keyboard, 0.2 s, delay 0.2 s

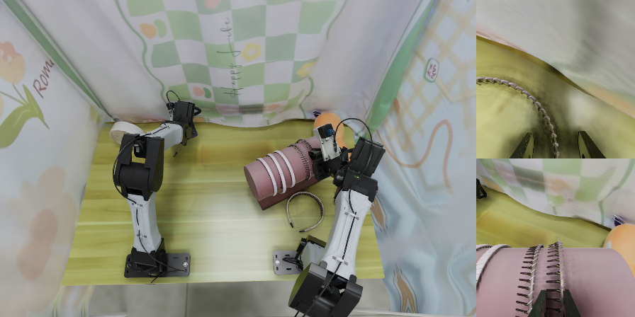R 208 741 395, -36 58 73, 90 2 43, 16. L -244 940 597, -25 82 51, 90 1 43, 41. Camera 954, -2 89 45, 100 2 0

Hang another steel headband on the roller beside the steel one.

R> a1 x16
